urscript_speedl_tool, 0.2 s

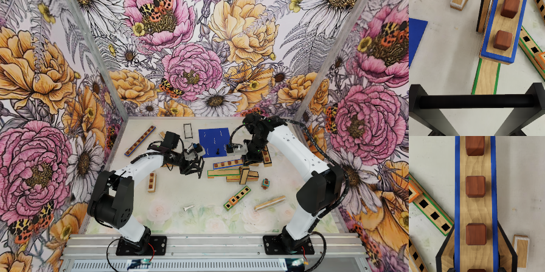R 188 682 426, -21 98 0, -1 -1 100, 31. L -22 733 429, 78 62 9, 22 -13 -97, 47. Camera 866, 1 77 64, 100 -1 0

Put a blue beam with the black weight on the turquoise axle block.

speedl(in_tool([-0.001, 0.002, -0.001, 0.00, 0.00, 0.00]), a=5) # right
rq_move(255) # right
speedl(in_tool([-0.111, -0.017, 0.040, -0.17, 0.62, 0.32]), a=5) # left
rq_move(249) # left
